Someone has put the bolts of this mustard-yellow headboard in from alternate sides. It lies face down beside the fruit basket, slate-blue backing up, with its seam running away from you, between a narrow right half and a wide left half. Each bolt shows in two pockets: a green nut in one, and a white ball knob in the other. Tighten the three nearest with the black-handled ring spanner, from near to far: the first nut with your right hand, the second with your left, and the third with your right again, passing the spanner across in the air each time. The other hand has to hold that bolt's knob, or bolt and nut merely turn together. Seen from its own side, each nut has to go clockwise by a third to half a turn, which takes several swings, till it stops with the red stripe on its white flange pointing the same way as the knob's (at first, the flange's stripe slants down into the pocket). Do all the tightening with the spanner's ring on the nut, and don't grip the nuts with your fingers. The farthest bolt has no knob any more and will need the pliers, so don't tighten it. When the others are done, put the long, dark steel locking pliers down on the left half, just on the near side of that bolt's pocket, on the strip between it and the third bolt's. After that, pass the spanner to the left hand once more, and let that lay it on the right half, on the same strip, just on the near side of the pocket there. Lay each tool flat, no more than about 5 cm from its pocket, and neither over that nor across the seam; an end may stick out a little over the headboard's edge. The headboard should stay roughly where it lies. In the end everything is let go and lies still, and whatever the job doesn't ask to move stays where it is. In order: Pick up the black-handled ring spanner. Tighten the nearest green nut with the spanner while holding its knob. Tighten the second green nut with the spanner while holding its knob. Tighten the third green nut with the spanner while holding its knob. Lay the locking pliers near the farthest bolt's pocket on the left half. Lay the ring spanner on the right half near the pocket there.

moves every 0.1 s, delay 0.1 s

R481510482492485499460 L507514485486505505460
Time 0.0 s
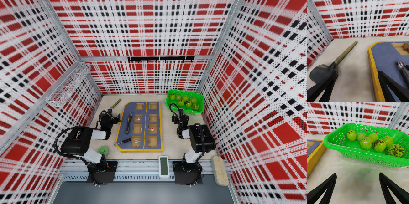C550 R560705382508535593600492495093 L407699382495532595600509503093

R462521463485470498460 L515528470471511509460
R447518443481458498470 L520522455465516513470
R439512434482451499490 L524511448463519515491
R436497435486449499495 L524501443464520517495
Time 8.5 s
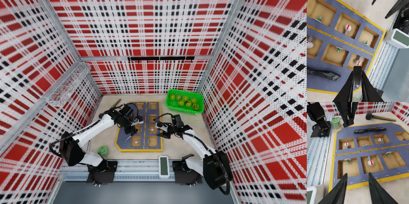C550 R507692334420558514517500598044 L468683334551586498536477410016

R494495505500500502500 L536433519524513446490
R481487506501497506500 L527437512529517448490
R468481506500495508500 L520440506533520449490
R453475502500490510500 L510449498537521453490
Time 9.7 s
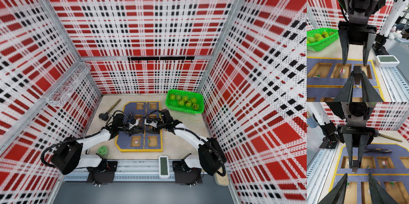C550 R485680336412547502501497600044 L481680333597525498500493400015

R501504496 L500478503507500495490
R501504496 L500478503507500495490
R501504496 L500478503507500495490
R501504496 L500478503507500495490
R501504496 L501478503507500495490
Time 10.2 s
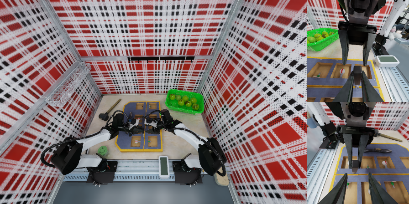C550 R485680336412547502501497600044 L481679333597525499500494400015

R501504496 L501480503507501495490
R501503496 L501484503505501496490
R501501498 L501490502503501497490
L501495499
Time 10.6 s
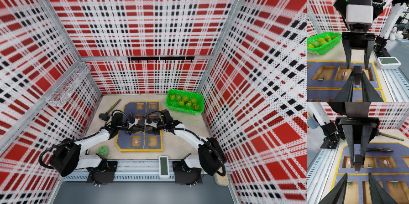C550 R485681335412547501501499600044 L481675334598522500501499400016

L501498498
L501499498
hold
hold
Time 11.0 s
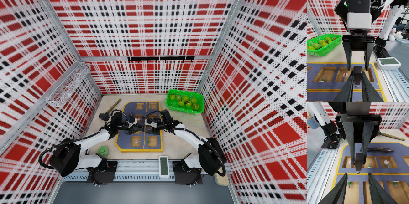C550 R485681335412547501500499600044 L481674334598520500500500400016

hold
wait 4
R492506504501501500500
R485512507501502499500
R478518506
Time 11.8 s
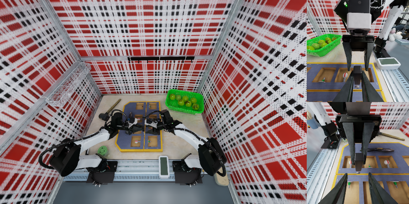C550 R484681334411546500500499600044 L481674334598520500500500400016

R476523506499503498500
R481521504499503497500
R485516504499502498500
R491505506501502500500
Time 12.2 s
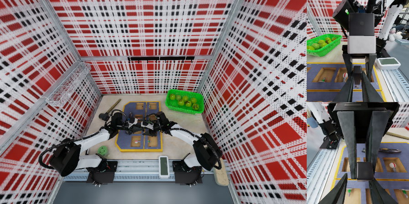C550 R479686333412548498498501600044 L481674334598520500500500400016

R495497507502502501500
R497496507502502500500
R497497506
R497497506
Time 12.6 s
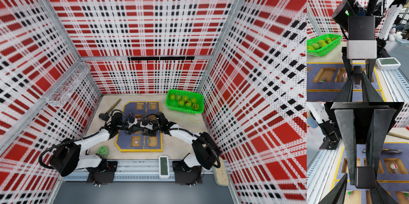C550 R478687333412548498499501600044 L481674334598520500500500400016

R497497506
R497497506
R497497506
R497496506
R497497505
R498499503
R499501501
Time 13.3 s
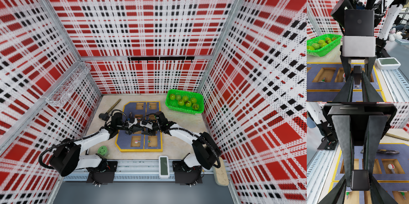C550 R477686335412548500500499600044 L481674334598520500500500400016

R499502501
hold
hold
hold
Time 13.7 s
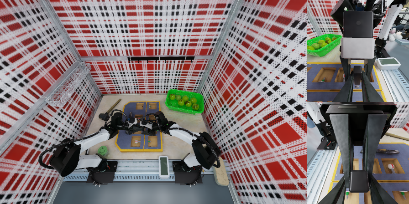C550 R477686335412548500500500600044 L481674334598520500500500400016

hold
R499499500501500501460
R500499500501500501460
R500500500501500501477
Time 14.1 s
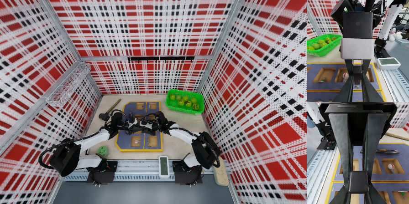C550 R477686335412548500500500600019 L481674334598520500500499400016

R500500499500500501485
R500500499500500501485
R500500499500500501485
hold
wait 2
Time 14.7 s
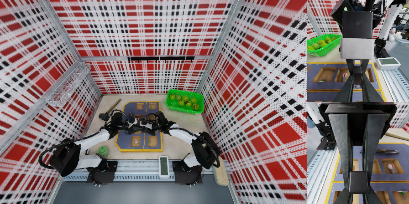C550 R477686335412548500500500600015 L481674334598520499500499400016

hold
hold
hold
L498499497500501500531
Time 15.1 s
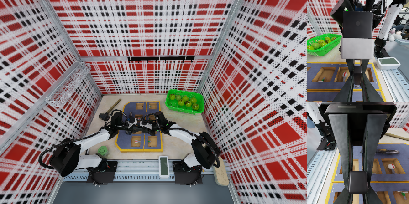C550 R477686335412548500501500600015 L481674334598520499499499400016

L496498494500502500531
R504502496499498499490 L484501491500503503525
R509506490496498497490 L473504488499504505500
R523501480497496497490 L461522485500503513500
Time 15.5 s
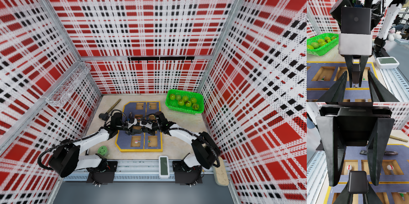C550 R477686335411546501500499600015 L479675333598522499500499400046

R536494470497495498490 L457539481501502521500
R548498471503496502490 L459565477499503529500
R552508473508497505490 L460584474497502534500
R535540483504499502490 L464586474497502535500
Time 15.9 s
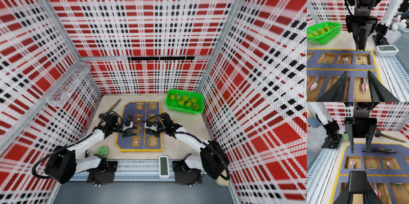C550 R490684329410543503501494600015 L466688330590543501501501400046

R514560492499501499490 L466583474498502534500
R497551495495500496490 L472564477498502526500
R492534494494500496490 L479548481499502520500
R492505499499500499490 L489523489500502510500
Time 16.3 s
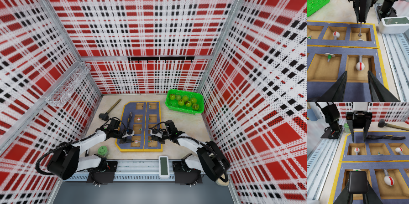C550 R494700325412547501501500600015 L458707325577564501502499400046

R497495502501500500490 L497505495501502502500
R501497502 L500498498
R501498501 L500498497
R501499501 L501498496
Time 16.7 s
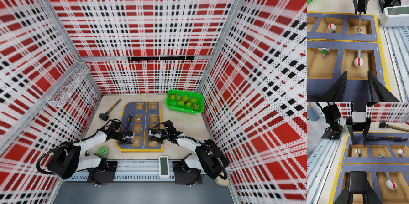C550 R492700325411546501500498600015 L457710324573568501502499400046

R501499501 L500498496
R501499501 L501498496
R501499501 L500498496
R501499502 L501498496
R501499502 L501498496
L500499496
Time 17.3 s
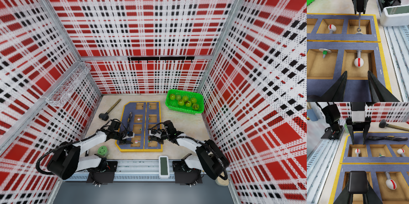C550 R492700325411546501500499600015 L457709324574568501500501400046

L500500497
L500500497
hold
hold
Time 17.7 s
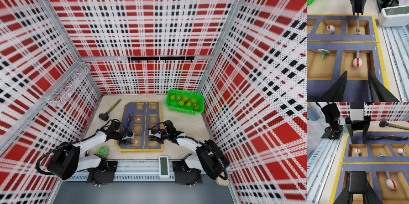C550 R492700325412547500500500600015 L457709324574567500499500400046

hold
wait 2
R500498501500500501490 L505506508501496505500
R500497502500500502490 L509512516503493509500
R498497502 L516520516503493513500
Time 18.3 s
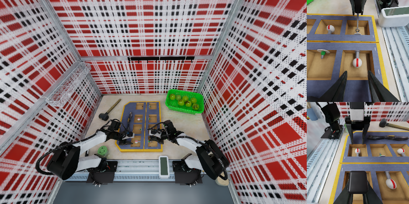C550 R492700325412547501500499600015 L459710323573568499499500400046

R496498502501501501490 L519525515503493515500
R494498501 L518522512503495513500
R494499502501502500490 L516516511503497510500
R493499500 L509507511503497506500
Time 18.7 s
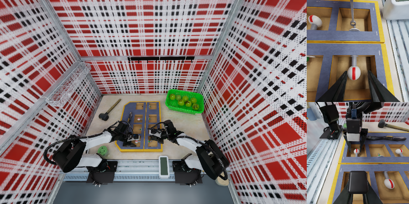C550 R492700326412547502501498600015 L464717322565576497498498400046

R492500500501502499490 L503503508502498504500
R494500499500501499490 L500501507502497502500
R496500499 L500501507502497502500
L500501507502498502500
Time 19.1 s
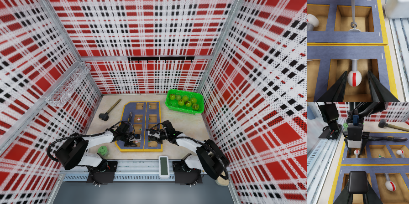C550 R490700325412548503501497600015 L465718322563578497498498400046

L500501507502498502500
L500501507502498502500
L501501506502498502500
L501501506502498502500
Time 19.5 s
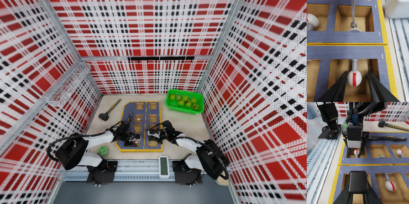C550 R490700325412548503502498600016 L465718322563578497498498400046

L501501506502498502500
L501501504
L501500503
hold
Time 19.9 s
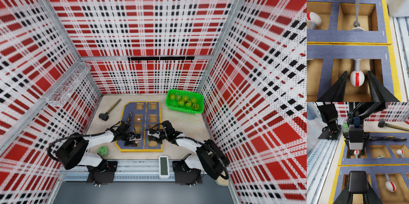C550 R490700325412548503502498600016 L465718323561579499500499400046

hold
hold
hold
hold
R496495498509498503490 L500500499500500499460
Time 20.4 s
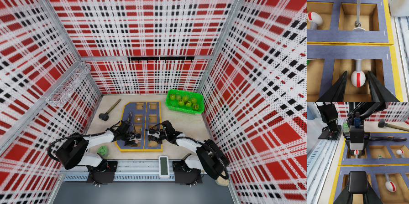C550 R490700325412548503502498600016 L465718324561579500500500400046

R492490496517497505490 L500500499500500499460
R497492492517495508490 L500500500500500499474
R503494492515493509490 L500500501500500499473
R503497497508495506490 L500500501500500499473
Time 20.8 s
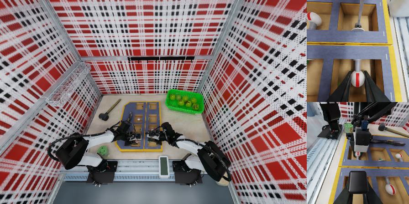C550 R489699323411546505500489599016 L465718324561579499500499400028

R500500499503497502490
hold
hold
hold
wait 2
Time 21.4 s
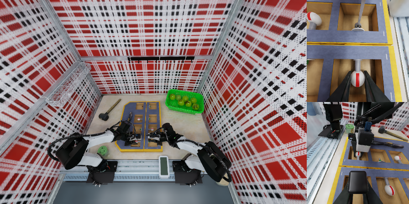C550 R489699322410544505498485599016 L465718324561579499500499400028

hold
hold
hold
hold
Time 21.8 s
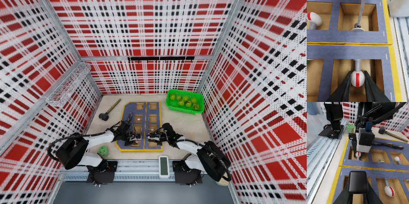C550 R489699322410543504497484599016 L465718324561579499500499400028

R499498499499499502490
R498496499
R496497500500501501490
R494498502501503500490
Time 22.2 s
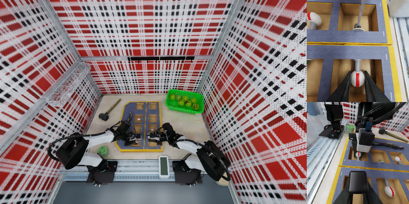C550 R489699322410543504497485599016 L465718324561579499500499400028

R493498503502504499490
R492498503503505499490
R491498502503505499490
R491498501503504499490
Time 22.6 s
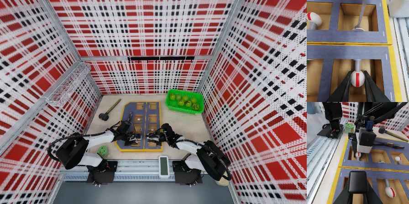C550 R487700322411545506498484599016 L465718324561579499500499400028

R494498500502503500490
R497498500501501500490
R498498500
R498498500
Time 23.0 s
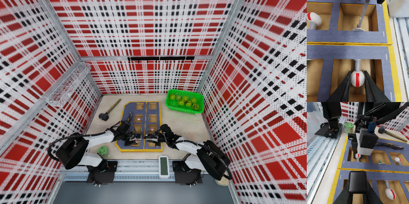C550 R486700322411545507499482598016 L465718324561579499500499400028

R498498500
R498498500
R498498500
R498498500
R499498500
R499498500
R499498500
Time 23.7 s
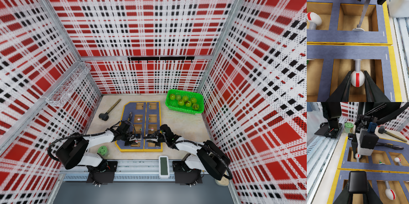C550 R486700322411545508499482598016 L465718324562579499500499400028

hold
R500498500
hold
hold
